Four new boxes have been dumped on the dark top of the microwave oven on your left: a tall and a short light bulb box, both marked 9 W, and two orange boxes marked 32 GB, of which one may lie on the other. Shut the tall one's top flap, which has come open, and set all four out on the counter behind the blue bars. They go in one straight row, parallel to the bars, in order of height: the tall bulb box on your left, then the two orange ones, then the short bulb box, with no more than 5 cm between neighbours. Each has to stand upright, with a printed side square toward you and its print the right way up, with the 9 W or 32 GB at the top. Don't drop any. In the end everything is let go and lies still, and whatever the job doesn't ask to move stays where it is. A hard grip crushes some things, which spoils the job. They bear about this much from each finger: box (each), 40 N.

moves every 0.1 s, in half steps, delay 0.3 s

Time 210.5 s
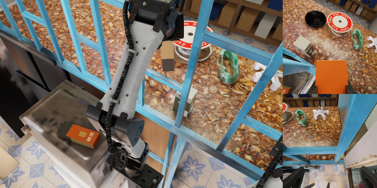C551 R600630310547557568583499444094 L518601391516568571598484494033

L521520576501476487500
L522532583500472486500
L518524573501476490500
L504536573500470492500
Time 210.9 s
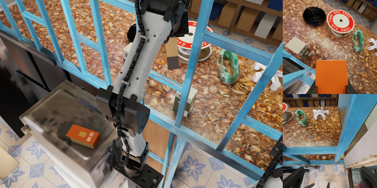C551 R600630310547557568583499444094 L522606399514571568598482498033

L490546571497464494500
L482552570496462496500
L474572567490454499500
L464586563489446500500
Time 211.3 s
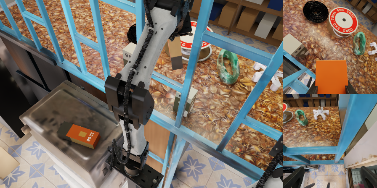C551 R600630310547557568583499444094 L525611406512575565597478508033

L464564551493454502500
L460566544494450503500
L458570540496446504500
L454588536493438507500
